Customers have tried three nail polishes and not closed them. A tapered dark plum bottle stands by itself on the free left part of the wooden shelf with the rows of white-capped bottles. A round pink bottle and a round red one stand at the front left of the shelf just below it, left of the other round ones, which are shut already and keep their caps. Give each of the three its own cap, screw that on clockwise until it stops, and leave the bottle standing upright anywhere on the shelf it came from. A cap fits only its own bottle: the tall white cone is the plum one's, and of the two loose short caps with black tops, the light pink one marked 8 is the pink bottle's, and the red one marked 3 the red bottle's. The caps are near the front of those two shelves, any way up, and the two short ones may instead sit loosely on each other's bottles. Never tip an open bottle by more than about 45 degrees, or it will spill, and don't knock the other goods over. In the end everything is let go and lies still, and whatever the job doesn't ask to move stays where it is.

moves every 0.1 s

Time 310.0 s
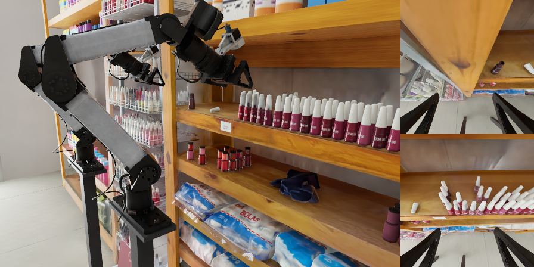C513 R526517450569551551560499420094 L458519540565556551561502420094

R499503508501499499500 L505504495501502498500
R497507515 L509508490501504496500
R494511527502497498480 L517515485503506493484
R491510533503496496480 L522514483504507488484
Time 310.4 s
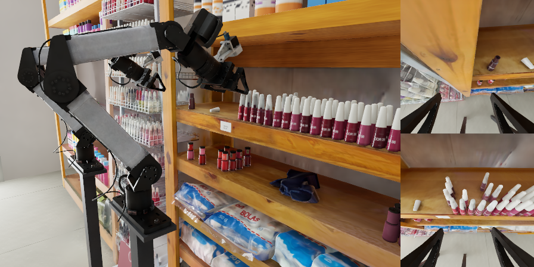C513 R524522456565553554564499423080 L460525535569555547555502417083

R492506533504498494489 L525510484505506486492
R492504533505499493483 L527504487506505483486
R492502532506500492483 L528500489506505481487
R491502533506500492491 L528499490506505480493
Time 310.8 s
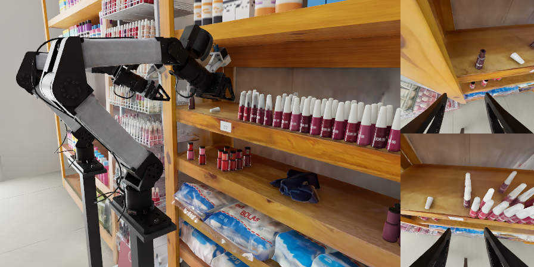C513 R519528469562551560571498429059 L467533529578547542547500412067

R495497523506501493500 L522493494506503483500
R495495523506502493488 L520488495506503483488
R492498526506502494488 L520487496507503482488
R487504533505500495494 L521493495508504482494
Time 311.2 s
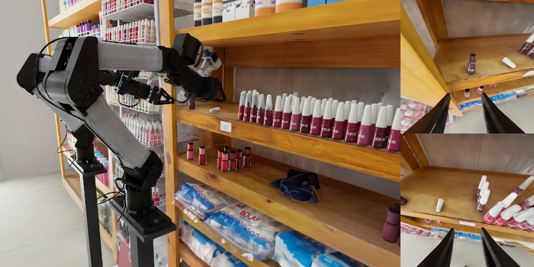C513 R514531479562546564573496432047 L472535527585534539543498410055

R491503524505501496500 L516493496507503485500
R493502522506503496500 L514486499507503483500
R493500522507504496500 L513483501507503483500
R489501525507502497500 L512486501507503484500
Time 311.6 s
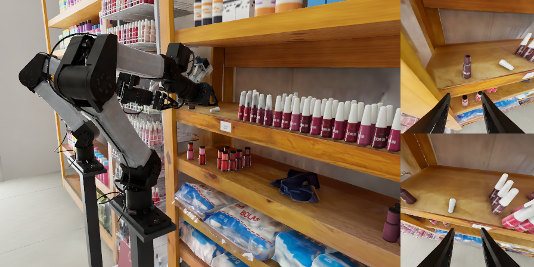C513 R509535488561543567575495434047 L476537526589523538540499408055

R492501521506503498500 L510485500507503485500
R497497514506504498500 L508484500506502487500
R498496512506504498500 L506484501505501488500
R498497510506504498500 L505485502504501489500
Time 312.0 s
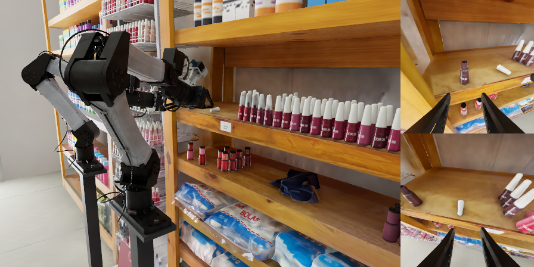C513 R506536493562540568575496434047 L478535526592513537538499407055

R497499509505503499500 L503488503504501490500
R497499508504503499500 L502490503504501492500
R498498507504502499500 L502490502504501493500
R497499507504502499500 L503490502503501493500
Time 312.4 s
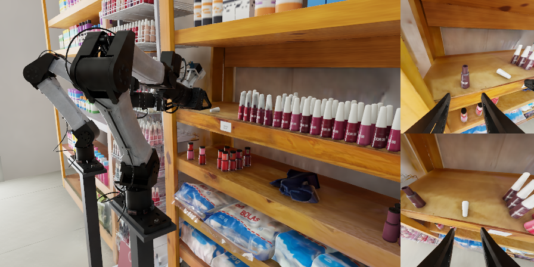C513 R505537496562539568575497434047 L479534526593506537537499407055

R498499506503502500500 L502492502503501494500
R498499505503502500500 L502494502503500494500
R499498503503502500500 L501494502503500495500
R500496502503502499500 L501494501502500496500
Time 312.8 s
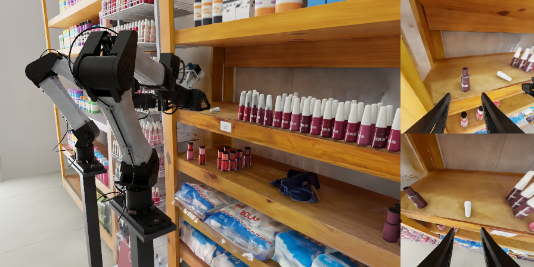C513 R504538497562538569575498433047 L480533527593503537537500407055

R501497501 L500494501502500496500
R501498500 L499496501501500497500
L499498501
L499499501
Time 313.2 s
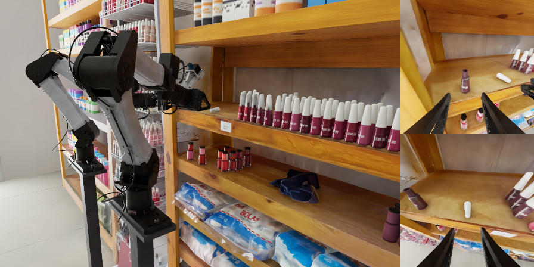C513 R504538497563537568574499433047 L480532527593500537537499407055

hold
hold
hold
hold
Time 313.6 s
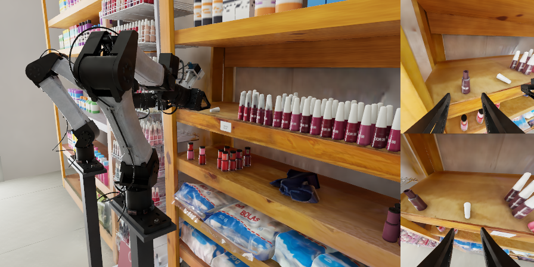C513 R504537497564536568573499432047 L480532527593499537537499407055

hold
hold
R506495505501500500500 L506495503501500499500
R513490510503500500500 L512489505501501497500
R519492516 L521490508
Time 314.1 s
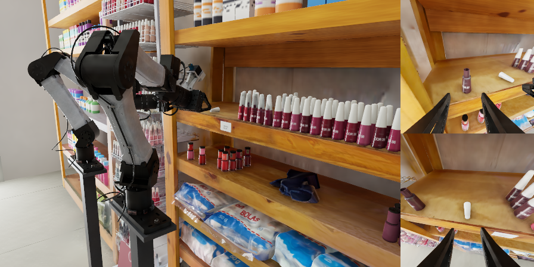C513 R506539498564537567573499431047 L481534528593501538538501407055

R520490520503499499500 L525485508501501496500
R517488522504498499500 L525482507501501494500
R510486517504497498500 L517481504501501494500
R506488513504497498500 L512485503501501495500
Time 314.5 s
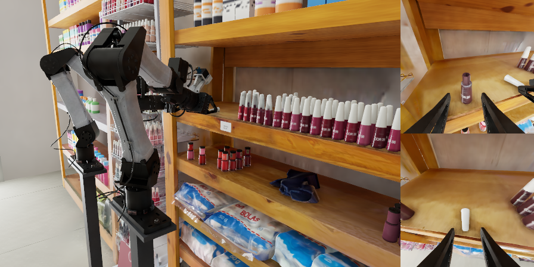C513 R510541503564538566572499431047 L488535531593502537537501407055

R503491511503497498500 L510488503501501496500
R503494510502497499500 L510491503500501496500
R503498509501497499500 L510493502500501497500
R503498507501497499500 L509492502500501497500
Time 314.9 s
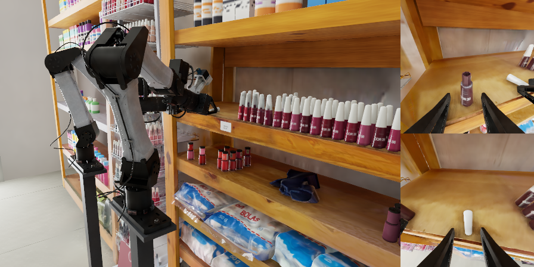C513 R511542505563538568573500432047 L489537532593502537537501407055

R503499507 L509491502500500497500
R503499505 L508489502500500497500
R503501504 L508488502500500496500
R503502503 L508489502500500496500
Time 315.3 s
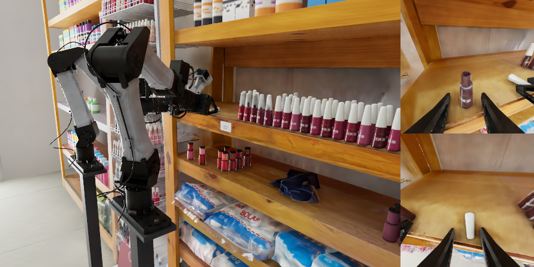C513 R511542506563536568573500432047 L491538532593502537537501407055

R503502502 L507489502500500496500
R502501502 L506490501
R502500501 L504491501
R502500501 L504491501
